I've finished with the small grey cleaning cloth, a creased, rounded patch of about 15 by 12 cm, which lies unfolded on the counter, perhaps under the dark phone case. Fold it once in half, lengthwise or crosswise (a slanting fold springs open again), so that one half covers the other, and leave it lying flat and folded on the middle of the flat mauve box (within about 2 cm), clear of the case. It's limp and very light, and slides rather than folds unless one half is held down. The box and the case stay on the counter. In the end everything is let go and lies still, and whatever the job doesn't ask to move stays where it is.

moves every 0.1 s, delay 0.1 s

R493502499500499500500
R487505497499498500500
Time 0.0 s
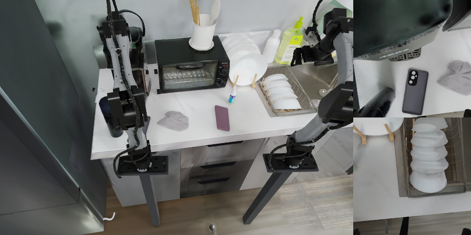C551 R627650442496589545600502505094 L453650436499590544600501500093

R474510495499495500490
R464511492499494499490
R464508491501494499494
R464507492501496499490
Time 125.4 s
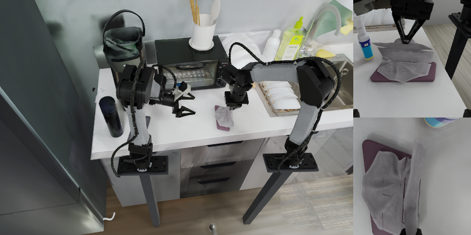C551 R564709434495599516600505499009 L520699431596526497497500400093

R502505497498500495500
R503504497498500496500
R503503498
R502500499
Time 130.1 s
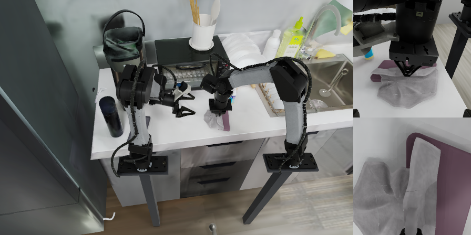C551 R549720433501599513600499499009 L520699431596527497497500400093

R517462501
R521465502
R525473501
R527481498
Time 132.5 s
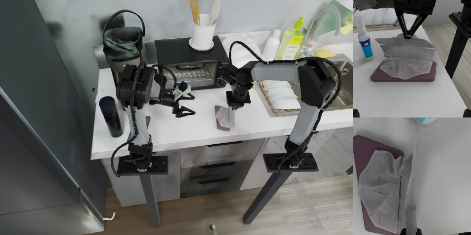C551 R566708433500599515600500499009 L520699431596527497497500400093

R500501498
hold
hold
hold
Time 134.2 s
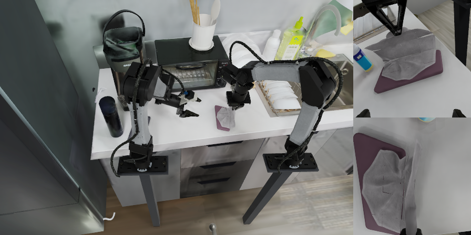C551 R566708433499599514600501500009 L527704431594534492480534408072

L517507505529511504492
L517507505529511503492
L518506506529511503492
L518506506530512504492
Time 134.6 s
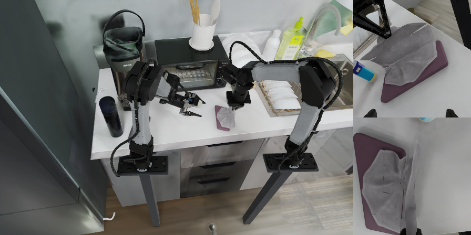C551 R566708433499599514600501500009 L531707431591540492469554422060

L518506506530512504492
L518506507530511504492
L517507506529511504492
L518507506529511503492
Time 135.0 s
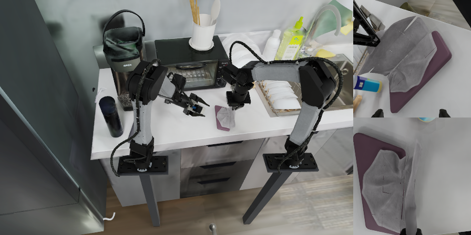C551 R566708433499599514600501500009 L536710431589545492459571443049

L518506507529511503492
L519507506527510503492
L521508506524509503492
L523510506519507502492
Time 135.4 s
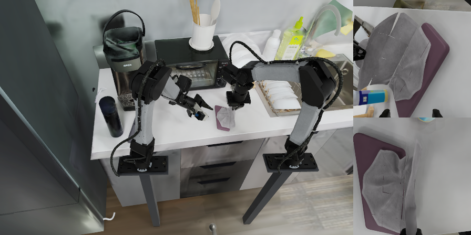C551 R566708433499599514600501500009 L540714431586550494451580466037

L525511506514505501492
L519506507510502500492
L518505507507501499492
L517503507506500499492
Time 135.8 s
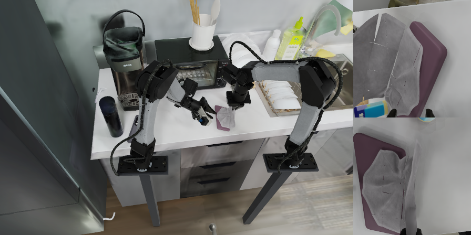C551 R566708433499599514600501500009 L545718431585553495448582477025

L517504505504500499492
L515504503503500499492
L512503504502500499492
L511503504502500499494
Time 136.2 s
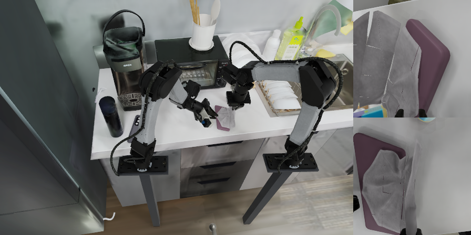C551 R566708433499599514600501500009 L548721431585553496447583480013

L510504504502500499495
L509504502502500499495
L508503502502500499495
L507502501
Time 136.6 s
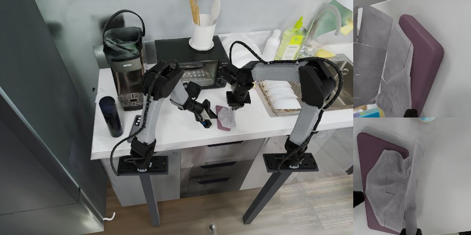C551 R566708433499599514600501500009 L549723432585553497448583480001

L507501501
L506501500
L506501499500500500506
L506500499
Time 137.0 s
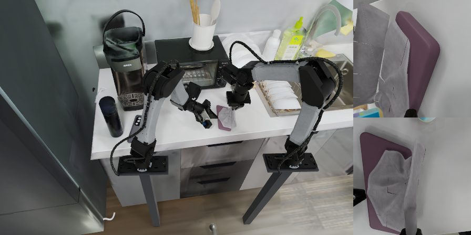C551 R566708433499599514600501500009 L549724433585552497448583481000

L506500499
L506500499
L505500500
L503499500
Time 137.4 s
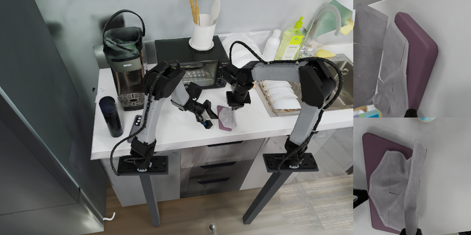C551 R566708433499599514600501500009 L550724432585552497448583481000

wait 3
L499497501
L498495501
L497489501
L497484501
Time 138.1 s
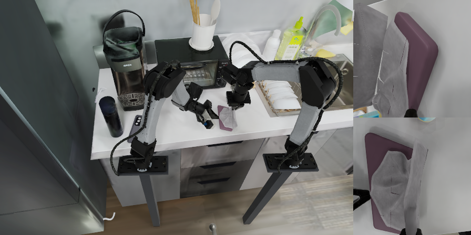C551 R566708433499599514600501500009 L551724432585553497448583480000

L500479501
L505474503
L511478504
L515484502
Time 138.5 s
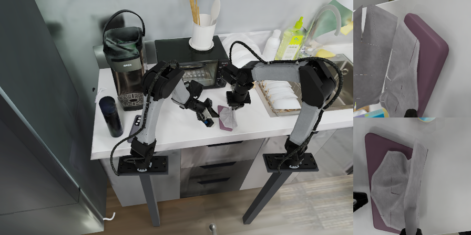C551 R566708433499599514600501500009 L551721433585553497448583480000

L511490499
L508496500
L506500501
L505500502
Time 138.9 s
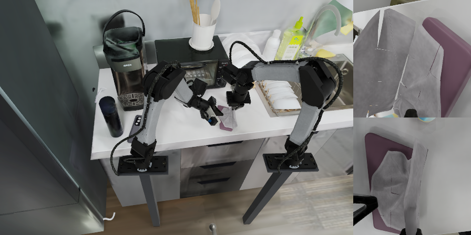C551 R566708433499599514600501500009 L556718433585552497448583481000

L503504501
L501506501
L500506502
L500505501
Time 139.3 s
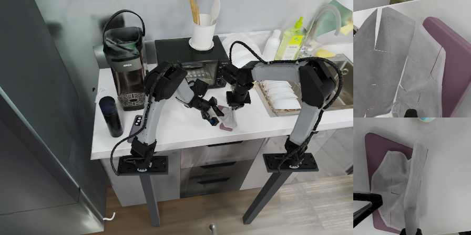C551 R566708433499599514600501500009 L557720433585553497448583480000

L499505501
L499504501
L498505500
L498503500
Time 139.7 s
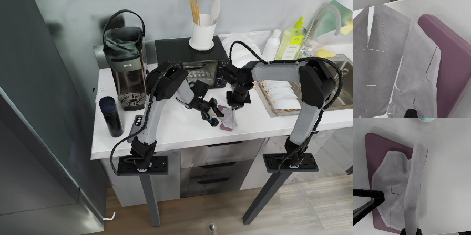C551 R566708433499599514600501500009 L557721433585553497448583481000

L497502500
L497502499
L497502499
L497502499
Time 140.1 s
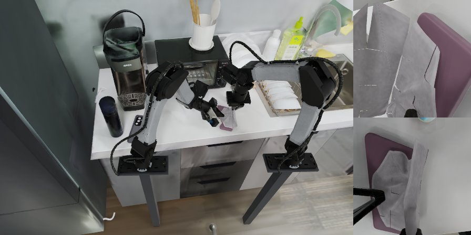C551 R566708433499599514600501500009 L557721433585552497448583481000

L497502499
L497502498
L498502498
L499501498
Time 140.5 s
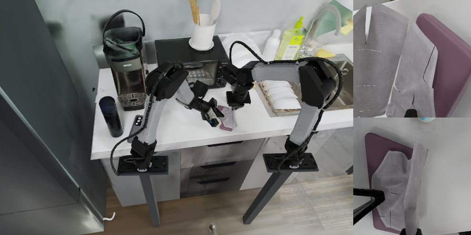C551 R566708433499599514600501500009 L557722433585552497448583481000

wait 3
L499501499
L499502499
L499502499
L499503499
R498501501 L499502499
R496502501500500501500 L499502499
R490504501500500503500 L499503499
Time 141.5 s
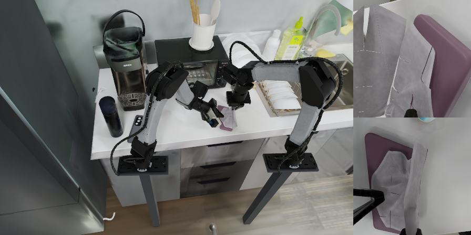C551 R566708433499599514600501500009 L557722433585552497448583482000

R485506502500500505500 L499502499
R480508503500500507500 L499502499
R477511502499500508500 L499502499
R481511500498500506500 L499502499
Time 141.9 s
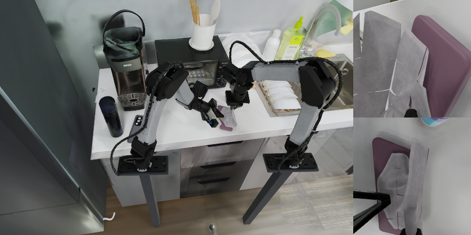C551 R564708434496599516600504499009 L557722433585552497448584482000

R482512498498500506500 L499502499
R483512498498500506500
R484513498498500506500
R485515497498499505500
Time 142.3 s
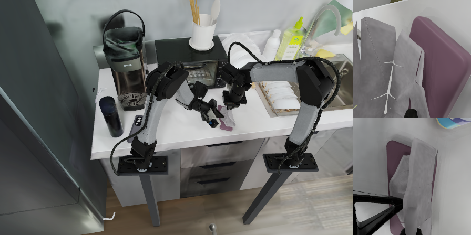C551 R560709434491598516600510499009 L557722433585552497448584482000

R486515497498499504500
R486515496498499504500
R487513496498500504500
R489513496498500503500
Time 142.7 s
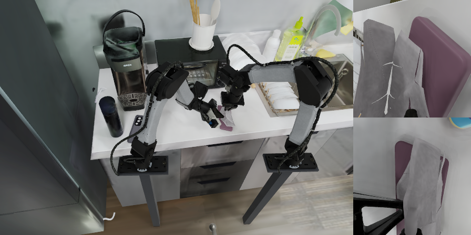C551 R558711435487598516599513499009 L557722432585552497448584482000

R491511496498500502500
R493510496
R494509496
R495509496
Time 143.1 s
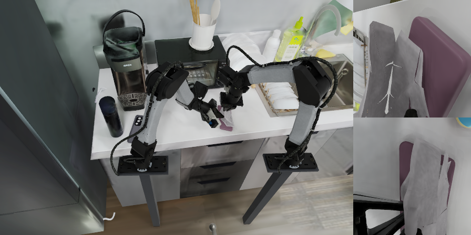C551 R557712435486598516599514499009 L556722432585552497448584482000

R495509496
R496508496
R497505496
R499502497
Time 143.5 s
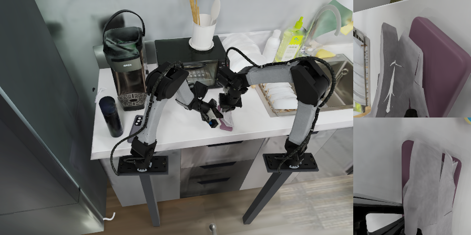C551 R555714435485598516599515499009 L556722432585552497448584482000

R500501497
R501501498
R502501498
R502501498
R502501498
R502501498
R501501499
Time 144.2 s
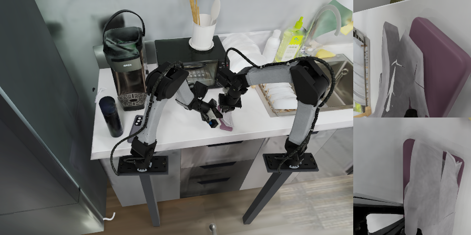C551 R555714434485598515599515499009 L556722432585552496448584482000

hold
hold
hold
hold
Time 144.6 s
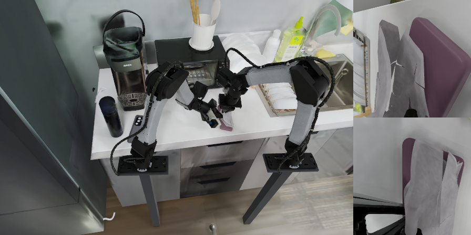C551 R555714434485598515599515499009 L556722432585552496448583482000

hold
L500496501
L500492501
L495491501
L490489502
L478486502
L468483503
R499500501 L462477503
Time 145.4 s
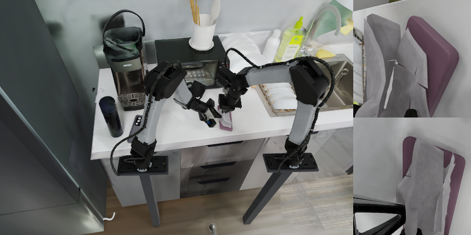C551 R555714434485598514599515499009 L552722432584553496447582479000

R498502501500500498500 L464471501503499496500
R497502502 L481469499504501494500
R497500502 L497471499505503493500
R497496505 L506477500506505493500
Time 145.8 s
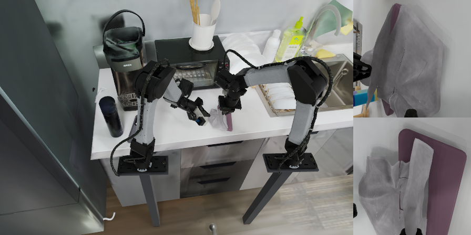C551 R556716432488599512599513499009 L540720433583556499446580473000

R497494506503500501500 L507480500505504494500
R497494507503500501500 L507480501506504494500
R497494507503500501500 L507480501506504494500
R498494506503500501500 L507481502505503494500
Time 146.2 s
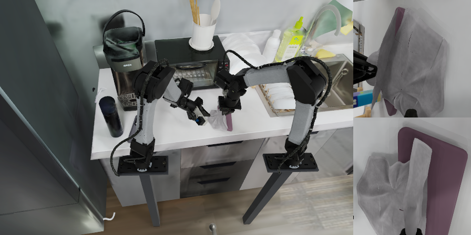C551 R555716432488599512599513499009 L540719432584555499447581474000

R499496504 L506485502504503495500
R500498503 L504491502503502497500
R500498502 L503495502
R499498502 L502497503
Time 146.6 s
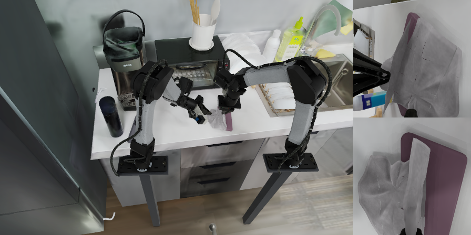C551 R555716433488598513599513499009 L541716432586551498449583478000

R499498502 L502497503
R499498502 L501498503
R499498501 L501498502
R499498501
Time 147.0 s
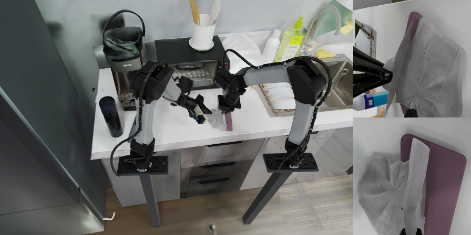C551 R555716433488598513599513499009 L541715433586551498450584479000

hold
hold
hold
hold
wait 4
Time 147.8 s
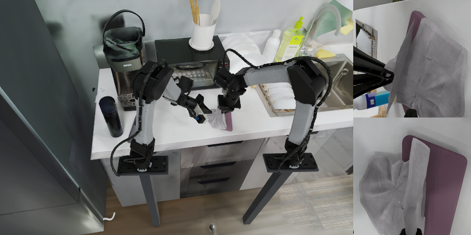C551 R555715434487598514599513499009 L541715433586551498450584479000

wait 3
R502496500500500497500
R503492499500500495500
R509485499500500490500
R514482496499500487500
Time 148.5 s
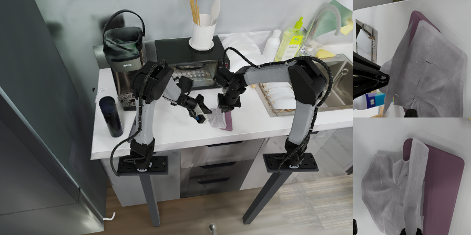C551 R555713435488598515599512499009 L541715433586551498450584479000

R523486494498500488500
R530492491497500490500
R533497490497500492500 L502501501
R533500491497500494500 L504501501
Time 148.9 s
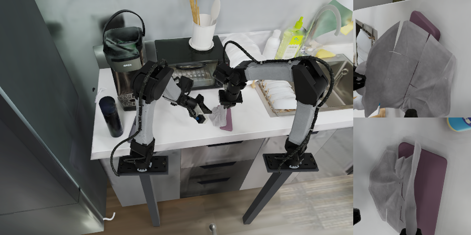C551 R558707435494598517600506500009 L541715433586551498450584479000

R531505492497500494500 L509501501499500501500
R529508492496500495500 L513503501
R523508493497499496500 L517505500497499502500
R520507493497499496500 L517509499496499503500
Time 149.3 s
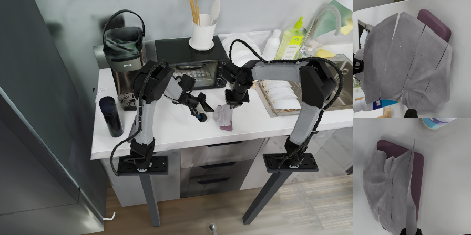C551 R565706434496599516600504499009 L544712434587550499451585481000

R513506494497499497500 L515513500495498503500
R510506494497499497500 L512515500495498503500
R509507494497500497500 L508515500496498503500
R509507494497500497500 L508514500497498502500
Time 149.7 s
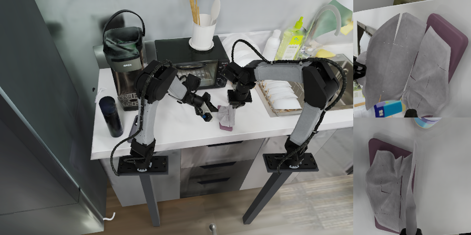C551 R567706434497599516600503500009 L549713434586551497450584480000

R509507494497500497500 L509513500498499502500
R508507495497500497500 L510513500
R507505496498500498500 L507512501
R504503497 L506512501
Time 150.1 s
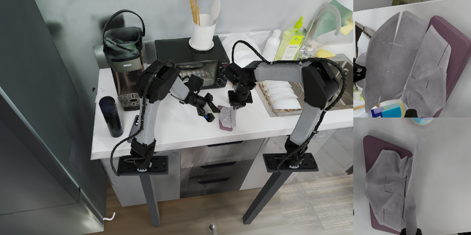C551 R568707433498599515600502500009 L551714433586552497449583479000

R503502498 L505512501
L505512500
L503511500
L502510501
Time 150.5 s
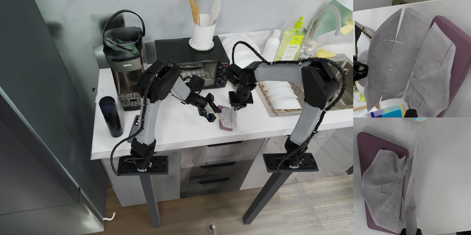C551 R569708432499599514600501500009 L553714433585552497449583479000

L501510501
L501510501
L501509500
L501506499
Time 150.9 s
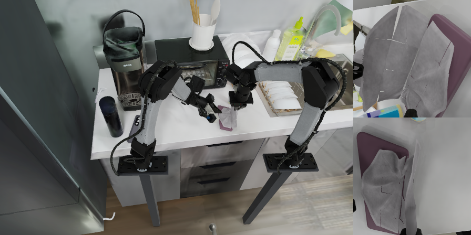C551 R569708432499599514600501500009 L553716434585553497448583478000

L501502500
hold
hold
hold
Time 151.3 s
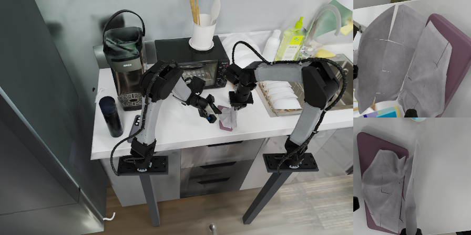C551 R569708432499599514600501500009 L553716434585553497448583478000

L499503500
L499505500
L499509500
L499512499
L499512499
L498511499
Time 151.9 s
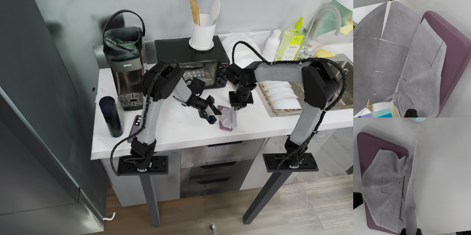C551 R569708432499599514600501500009 L553719434585553497448582478000

L498510498
L497510497
L497509497
L496508496
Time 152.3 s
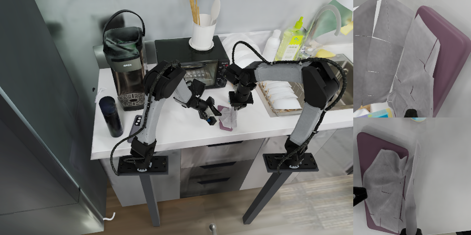C551 R569708432499599514600501500009 L554721435585552498449583478000

L496507496
L496506496
R497500500 L496505496
R494501500 L496505495
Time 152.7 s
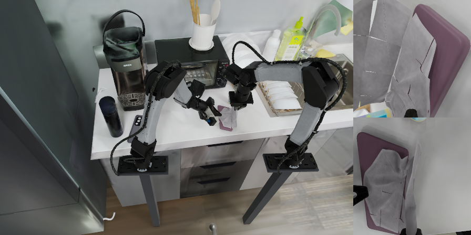C551 R569708432499599514600501500009 L554722435585552498449583478000

R487501500 L496505495
R482502501500501501500 L496504496
R475504502500501503500 L497503498
R472507502499501505500 L498502499
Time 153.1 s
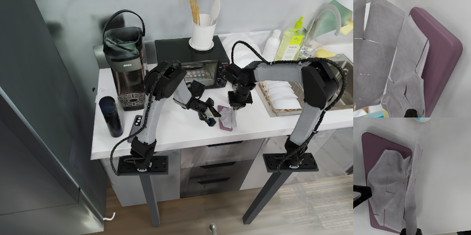C551 R567707432498599515600502500009 L553722434585552498449583478000

R472511502499501508500 L499502498
R471512503499501511500 L499501498
R470513503499501513500 L499501498
R473516501499500513500
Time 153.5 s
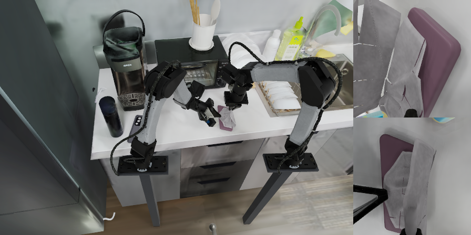C551 R562708433492599515600508500009 L553723434585552498448583478000

R478516499499500510500
R481516499499500510500
R482515500498500510500
R483514499498500510500
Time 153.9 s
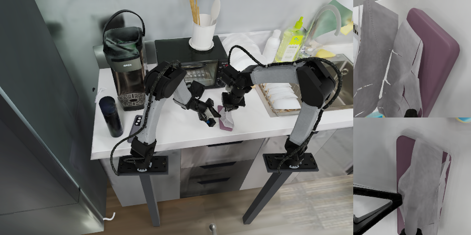C551 R558711433484597515599517500009 L553723434585552498448583478000

R484513500498501510500
R485514500498501510500
R488512500498501508500
R489511500498501507500
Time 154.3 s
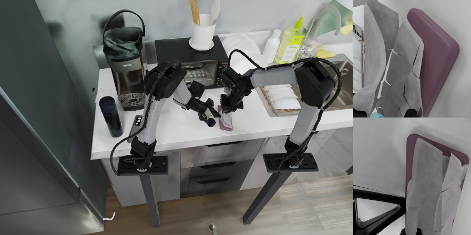C551 R555714433477596515597524500009 L553723434585552497448583478000

R490509499498501506500
R491508499498501505500
R493507499498501504500
R494506499498501503500
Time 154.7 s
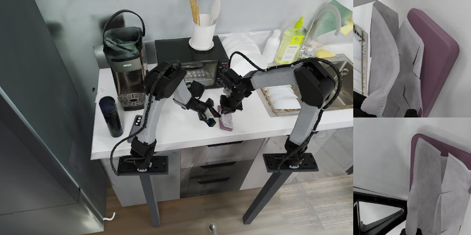C551 R554715433473595516596527500009 L553723434585552497448583478000

R495506499498501503500
R495506499
R496506499
R497505499
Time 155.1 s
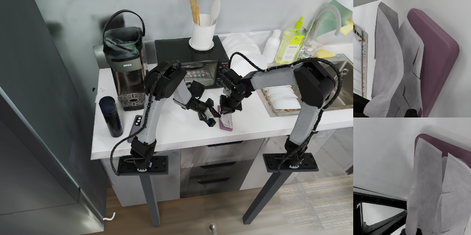C551 R553716433471594515596530500009 L553723434585552497448583478000

R499504499
R500503499
R501501499
R501501499
